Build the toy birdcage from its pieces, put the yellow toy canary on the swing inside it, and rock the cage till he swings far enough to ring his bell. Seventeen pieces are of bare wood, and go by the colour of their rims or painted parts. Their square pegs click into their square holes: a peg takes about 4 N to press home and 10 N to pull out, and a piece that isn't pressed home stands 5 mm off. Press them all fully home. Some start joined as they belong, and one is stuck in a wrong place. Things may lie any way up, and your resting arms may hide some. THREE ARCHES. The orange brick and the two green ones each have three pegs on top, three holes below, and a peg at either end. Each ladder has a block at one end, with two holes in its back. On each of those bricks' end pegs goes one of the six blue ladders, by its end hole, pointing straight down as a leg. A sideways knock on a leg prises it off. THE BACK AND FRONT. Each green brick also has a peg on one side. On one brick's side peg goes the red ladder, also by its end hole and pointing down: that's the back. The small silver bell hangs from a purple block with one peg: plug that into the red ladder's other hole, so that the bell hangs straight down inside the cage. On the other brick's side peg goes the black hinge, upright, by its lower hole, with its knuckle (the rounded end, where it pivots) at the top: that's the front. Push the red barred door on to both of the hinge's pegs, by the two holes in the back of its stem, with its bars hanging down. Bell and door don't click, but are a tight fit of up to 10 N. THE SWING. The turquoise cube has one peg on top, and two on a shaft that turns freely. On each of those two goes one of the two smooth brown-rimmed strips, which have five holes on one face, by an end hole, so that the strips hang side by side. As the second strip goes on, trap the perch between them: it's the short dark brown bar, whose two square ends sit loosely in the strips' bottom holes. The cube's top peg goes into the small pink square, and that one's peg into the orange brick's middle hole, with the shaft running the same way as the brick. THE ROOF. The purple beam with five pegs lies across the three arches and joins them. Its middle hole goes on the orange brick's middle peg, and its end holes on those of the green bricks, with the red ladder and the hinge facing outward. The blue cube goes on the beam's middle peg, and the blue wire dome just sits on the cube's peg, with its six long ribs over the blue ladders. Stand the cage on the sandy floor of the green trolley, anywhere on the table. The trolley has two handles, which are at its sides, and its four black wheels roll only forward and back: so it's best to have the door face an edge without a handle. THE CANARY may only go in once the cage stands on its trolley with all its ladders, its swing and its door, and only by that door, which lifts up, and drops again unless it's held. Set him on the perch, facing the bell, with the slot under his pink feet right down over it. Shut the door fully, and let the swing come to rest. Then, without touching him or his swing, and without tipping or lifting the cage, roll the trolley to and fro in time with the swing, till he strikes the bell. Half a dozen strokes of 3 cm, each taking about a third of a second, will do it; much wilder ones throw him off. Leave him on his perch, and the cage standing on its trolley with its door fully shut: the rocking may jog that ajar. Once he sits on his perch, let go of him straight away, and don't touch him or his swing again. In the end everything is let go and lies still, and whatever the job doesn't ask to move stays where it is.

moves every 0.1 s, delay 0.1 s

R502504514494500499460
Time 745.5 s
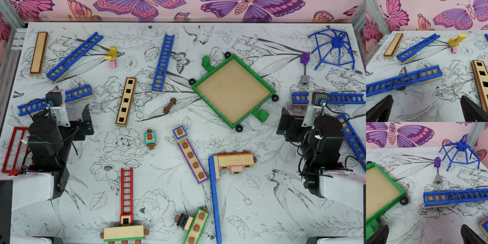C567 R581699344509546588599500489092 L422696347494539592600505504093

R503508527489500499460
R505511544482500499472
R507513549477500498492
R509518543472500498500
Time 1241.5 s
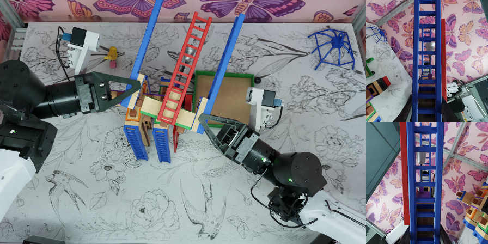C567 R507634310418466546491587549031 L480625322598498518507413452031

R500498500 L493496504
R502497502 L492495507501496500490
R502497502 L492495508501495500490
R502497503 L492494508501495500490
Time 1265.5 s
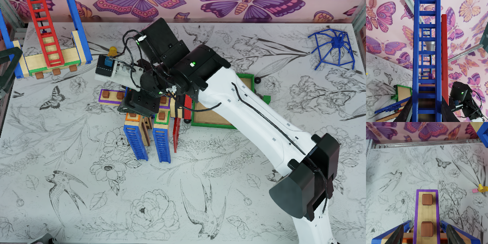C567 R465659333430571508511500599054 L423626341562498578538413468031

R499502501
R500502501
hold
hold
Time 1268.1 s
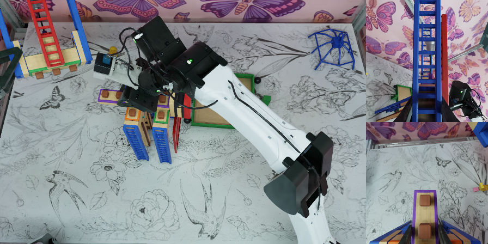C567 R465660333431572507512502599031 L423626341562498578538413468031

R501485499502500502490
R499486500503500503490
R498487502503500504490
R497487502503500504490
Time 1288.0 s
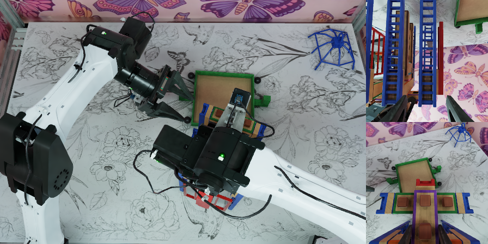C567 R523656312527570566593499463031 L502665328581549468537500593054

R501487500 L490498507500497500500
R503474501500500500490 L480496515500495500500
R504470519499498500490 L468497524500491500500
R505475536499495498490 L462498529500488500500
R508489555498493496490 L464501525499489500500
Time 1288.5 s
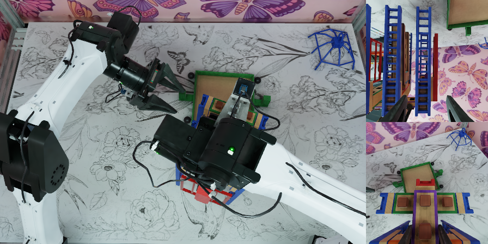C567 R524647315525569567593503462031 L496664334583549474531499595054

R505499565497489496490 L469501521499490500500
R496501571497485498490 L483501511500495500500
R489498574499482501490 L494501504
R484492576501480504490
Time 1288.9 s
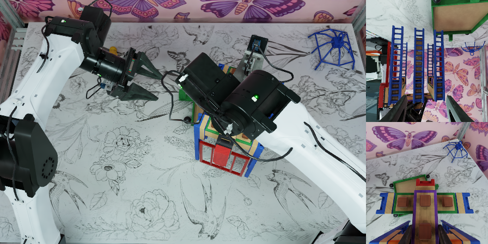C567 R532645334529570565593495464031 L485664342585549483520499598054

R483488577502478506490 L503501498
R484485577503477506490 L503501498
R484482577504477506490 L503501498
R482498557504480506490 L502501498
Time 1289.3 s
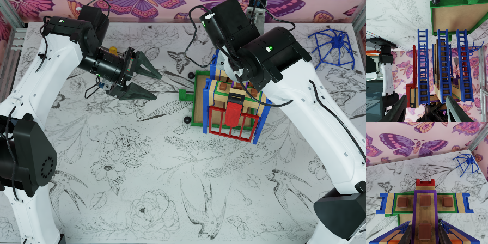C567 R535644356522572566596494474031 L485664342585549484519499598054

R479514537504483506490 L502501499
R479515517504486506490 L502501499
R476507509504488507490 L502501499
R478486509508490510490
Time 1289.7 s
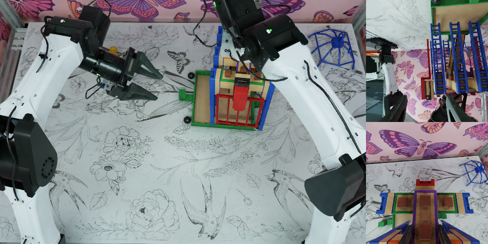C567 R537653366519575563598490483031 L485664342585549483520499598054

R479475511511492511490
R481475510511493511490
R482476508510493510490
R485478507509494509490
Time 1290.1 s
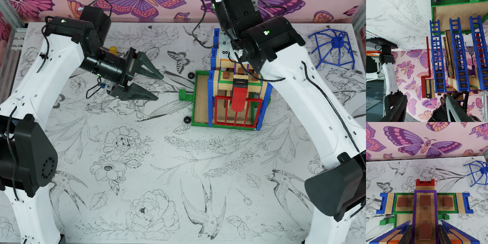C567 R535653367515575565599492486031 L486664342585549483520499598054

R488480506508496507490
R490485506506498506490
R493492506504499504490
R495497505502500502490
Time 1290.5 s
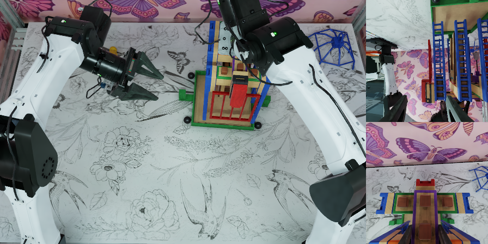C567 R533649368508572569599498490031 L486664342585549483520499598054

R496499504
R498500503
R499500503
R500500503
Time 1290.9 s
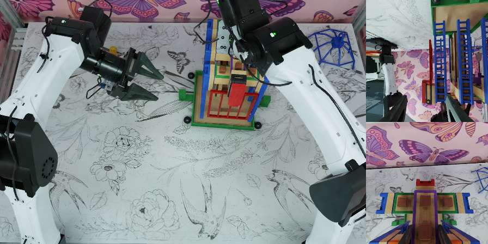C567 R531648368507571570600500491031 L486664342585549483520499598054

R500501503
R500500502
R500501502
R500502502
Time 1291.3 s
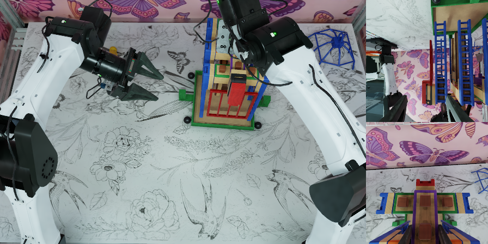C567 R531647368507571571600500491031 L486664342585549483520499598054

R500504502
R500504502
R501505501
R501504500
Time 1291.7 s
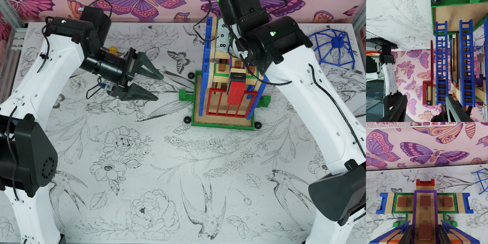C567 R531647369507570571600500490031 L486664342585549483520499598054

R502502499
R502501499
R501501499
R501501499
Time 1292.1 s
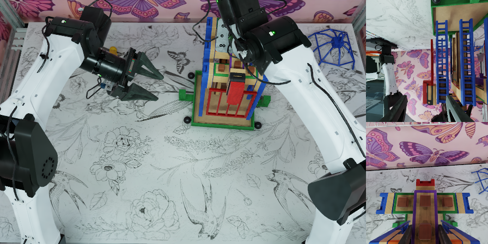C567 R531648369507570571599500490031 L486664342585549483520499598054

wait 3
R500506499500499500490
R500511499499498501490
R501515499
R501512498
R501506499502499502490
R501500500504499503490
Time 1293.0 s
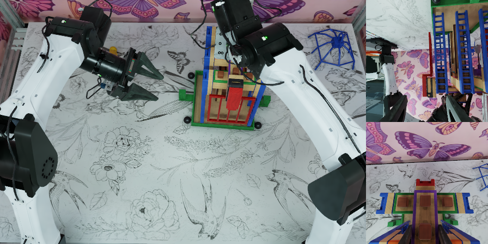C567 R531655369509573568599497490031 L486664342585549483520499598054

R501494500504499503490
R502494498503499503490
R502496497502499502490
R502498497502499502490
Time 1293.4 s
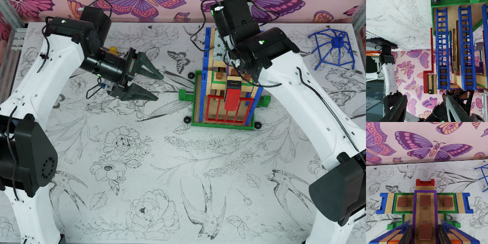C567 R531657370509572569599498489031 L486664342585549483520499598054

R503500497
R503503497
R502503496
R502503497
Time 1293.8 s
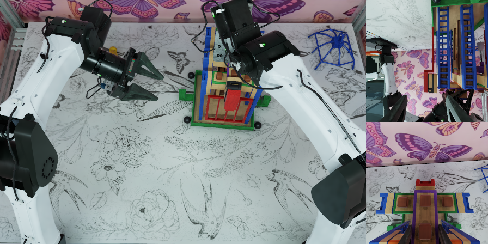C567 R531657370508570571599499489031 L486664342585549483520499598054

R501503497
R501503498
R501503498
R501503498
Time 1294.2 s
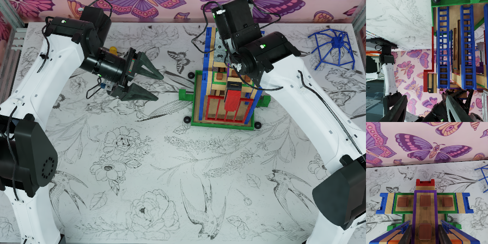C567 R531657370508570571599499489031 L486664342585549483520499598054

R501503497
R500503498
R500503498
R500503499
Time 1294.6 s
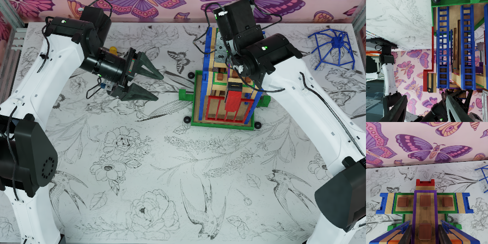C567 R532657369507570571599500489031 L486664342585549483520499598054

R499503498
R499503498
R499503498
R500503499
R500503499498499500531
R500503499499499500531
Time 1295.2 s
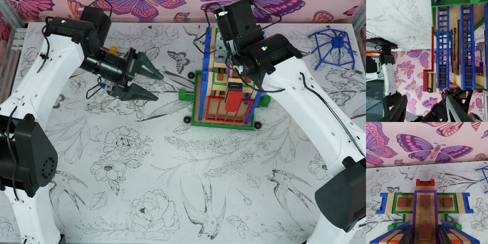C567 R531657369507570571600500490032 L486664342585549483520499598054

R500503498499499500527
R501507496497500498500
R503512496495500497500
R503513496495500497500
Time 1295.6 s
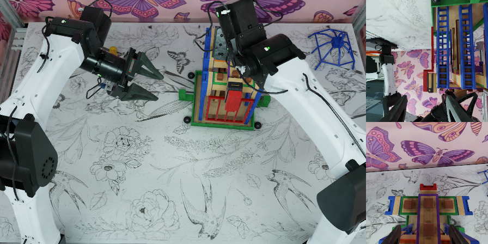C567 R530654370504567574600504491061 L486664342585549483520499598054

R503512497495500497500
R501511497496500497500
R501510498497500498500
R500508500
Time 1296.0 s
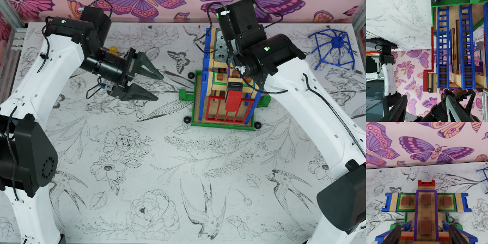C567 R531656369505569572600502491061 L486664342585549483520499598054

R500507501
R500506501
R500505501
R500502501
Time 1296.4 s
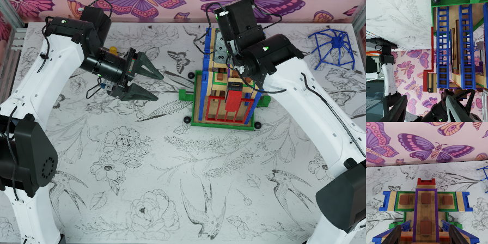C567 R531657369506570571600501491061 L486664342585549483520499598054

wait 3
R500496501502500500500
R500492502503500500500
R500486503506500499500
R501480505509500499500
R501472506512501499500
R501464506515501500500
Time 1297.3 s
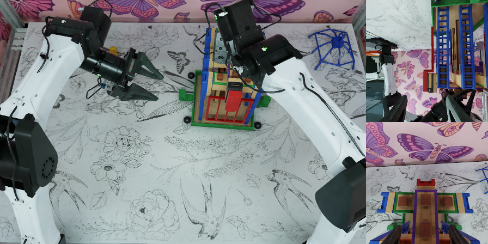C567 R531658370507569572600499491061 L486664342585549483520499598054

R500454506517500501500
R499448505519499501500
R499443504520499501500
R499442503521500501500
